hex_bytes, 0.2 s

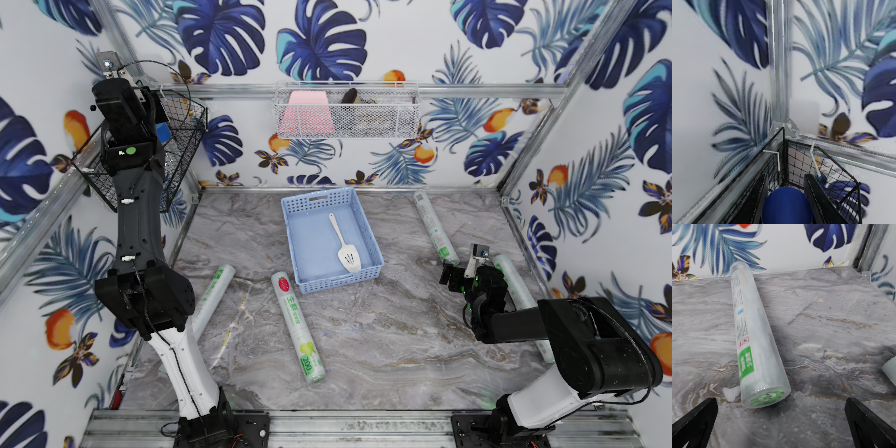R 369 746 453, 10 40 91, 99 4 -13, 94. L -444 331 642, -43 -4 90, 90 0 43, 28. Camera 808, 0 78 63, 100 0 0

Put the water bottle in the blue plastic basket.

8008008008008008000008E57FB7947D28747F2FFF
